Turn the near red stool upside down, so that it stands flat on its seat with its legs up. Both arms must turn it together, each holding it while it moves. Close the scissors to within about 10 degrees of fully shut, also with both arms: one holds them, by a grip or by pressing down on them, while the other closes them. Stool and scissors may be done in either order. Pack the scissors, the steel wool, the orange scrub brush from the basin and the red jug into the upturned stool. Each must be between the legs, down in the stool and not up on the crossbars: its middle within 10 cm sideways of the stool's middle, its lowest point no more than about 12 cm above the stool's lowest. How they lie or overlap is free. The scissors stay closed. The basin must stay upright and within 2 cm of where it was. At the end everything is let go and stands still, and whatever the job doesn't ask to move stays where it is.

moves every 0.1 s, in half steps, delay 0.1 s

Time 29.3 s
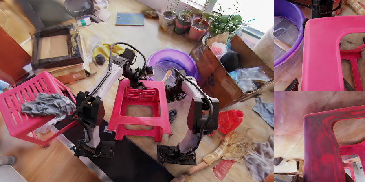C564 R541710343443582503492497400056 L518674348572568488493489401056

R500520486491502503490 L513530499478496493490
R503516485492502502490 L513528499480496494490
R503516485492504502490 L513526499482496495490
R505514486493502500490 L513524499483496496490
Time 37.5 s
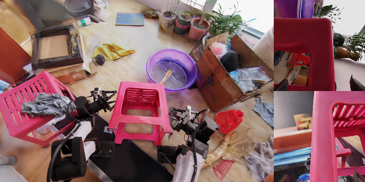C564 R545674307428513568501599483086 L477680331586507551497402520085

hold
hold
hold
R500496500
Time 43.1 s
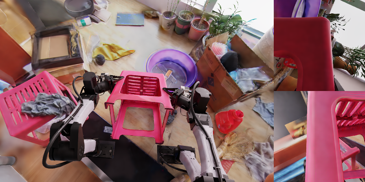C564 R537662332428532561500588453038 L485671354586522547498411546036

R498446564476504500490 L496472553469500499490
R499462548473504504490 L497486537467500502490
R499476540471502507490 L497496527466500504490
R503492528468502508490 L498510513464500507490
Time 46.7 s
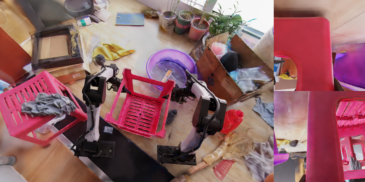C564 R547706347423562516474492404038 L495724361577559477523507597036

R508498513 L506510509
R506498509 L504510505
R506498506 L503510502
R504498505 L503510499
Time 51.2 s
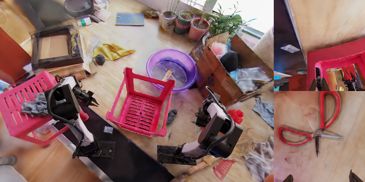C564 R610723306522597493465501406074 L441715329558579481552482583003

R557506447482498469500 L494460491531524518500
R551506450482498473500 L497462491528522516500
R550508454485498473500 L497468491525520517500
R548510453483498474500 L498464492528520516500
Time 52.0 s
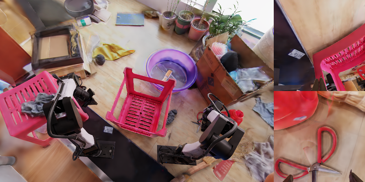C564 R623727299543590490467505406074 L442705328545589492569471566000

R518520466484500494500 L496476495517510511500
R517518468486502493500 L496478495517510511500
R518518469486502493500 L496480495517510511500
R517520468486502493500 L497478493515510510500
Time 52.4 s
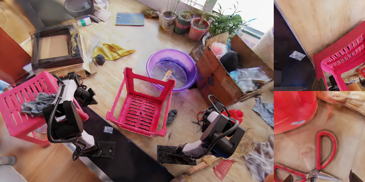C564 R625730298545589489467505406074 L442702329542591496573469562000

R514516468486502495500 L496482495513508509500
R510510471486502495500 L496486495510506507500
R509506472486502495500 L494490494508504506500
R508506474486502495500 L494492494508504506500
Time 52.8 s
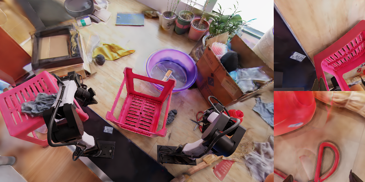C564 R626731297545588489467505406074 L443701329540591498574468559000

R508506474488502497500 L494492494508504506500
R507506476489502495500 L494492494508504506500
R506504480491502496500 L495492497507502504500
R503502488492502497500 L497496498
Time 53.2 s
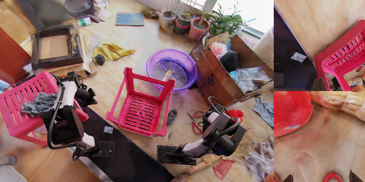C564 R627732295546588486467502406074 L443700328539592499575468557000

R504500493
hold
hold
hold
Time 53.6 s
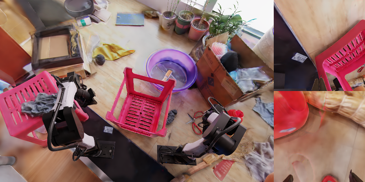C564 R627732293547587483466500406074 L442700328538592500576468556000

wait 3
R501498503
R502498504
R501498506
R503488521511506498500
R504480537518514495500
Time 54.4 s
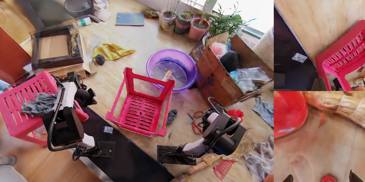C564 R627732293547587482466499406074 L442700328538592501576468556000

R489474541522526500500
R473472537522534507500
R454474532520540513500
R448476527520544513500
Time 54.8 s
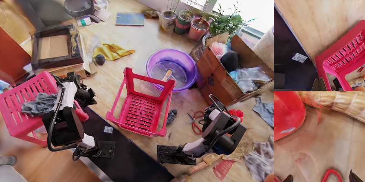C564 R625729295541589479455500411074 L442700328538592501576468556000

R448480527523548513500
R448484527523548513500
R465488527522536507500
R467494531522536507500
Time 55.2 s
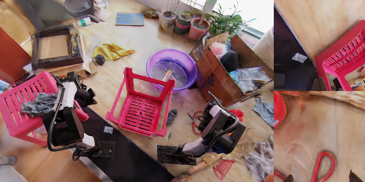C564 R617727295529592474437498423074 L442700328538592501576468556000

R465498530519534511500
R468498529518530510500
R473508523514522507500
R476516518510516507500
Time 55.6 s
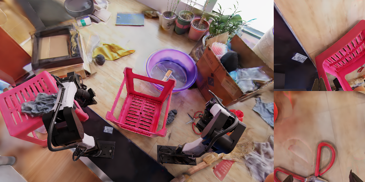C564 R614726297522594476426500433074 L442700328538592501576468556000

R479520513507512507500
R479522510507510507500
R481522511507510507500
R482522509506510506500
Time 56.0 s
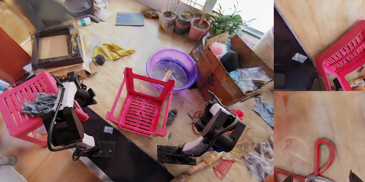C564 R613728298518595477421500439074 L442700328538592501576468556000

R481520504506508506500
R484514506505504503500
R485510504505502503500
R483510500
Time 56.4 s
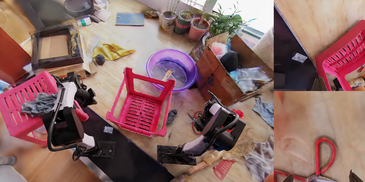C564 R613730299517596477419501442074 L442700328538592501576468556000

R483510500
R481510499
R486506500
R491502503
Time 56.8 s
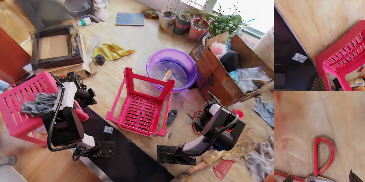C564 R611731298516596478418500442074 L442700328538592501576468556000

R495500504
hold
hold
hold
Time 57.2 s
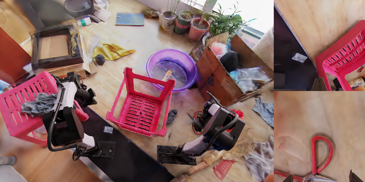C564 R610731299515596479418500442074 L442700328538592501576468556000

hold
R499518497
R496538495
R496550488496502502500
R496552481492502504500
R498544482495502504500
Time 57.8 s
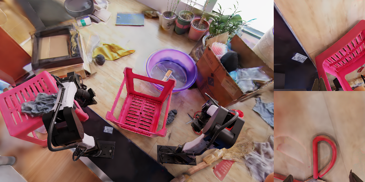C564 R611736299517597481418502442074 L442700328538592501576468556000

R502536482
R502530482
R502528482495500504500
R502524482495500504500
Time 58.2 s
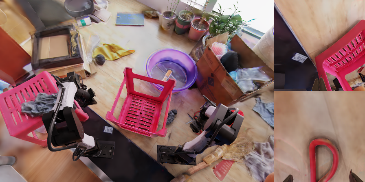C564 R610741299517597481418503442075 L442700328538592501576468556000

R502524482495500504500
R504524483495500504500
R505524482495500504500
R504518483495500504500
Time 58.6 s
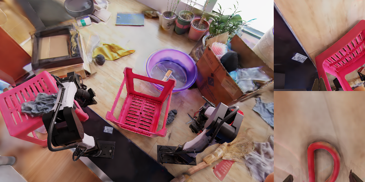C564 R611744298517597481418503442075 L442700328538592501576468556000

R501512484495500504500
R503508485495500504500
R502508487
R502508487496502502490
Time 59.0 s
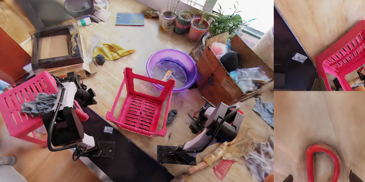C564 R611745298516597481418502442075 L442700328538592501576468556000

R502508487496502502490
R502506489496500502495
R502504494
hold
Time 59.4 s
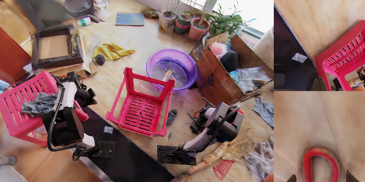C564 R611746296515597479418500443066 L442700328538592501576468556000

hold
R503498499498500499460
R503498499498500499460
R503500499500500500460
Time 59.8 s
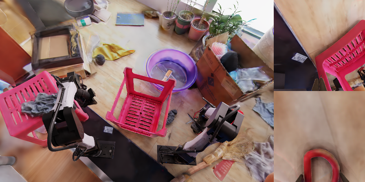C564 R611746296515597479418500442045 L442700328538592501576468556000

R504498501501500498460
R502498501500500500460
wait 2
R503498502
R503498502
hold
R502498504
R502498504
R503498502
R502498504
hold
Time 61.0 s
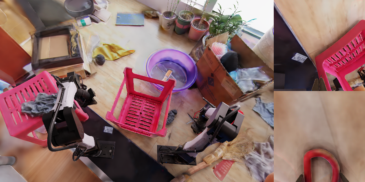C564 R611746296515597479418500442045 L442700328538592501576468556000

hold
hold
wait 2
R506486509502500497490 L503492502499502497500
R510474517506500494490 L508482503501506496500
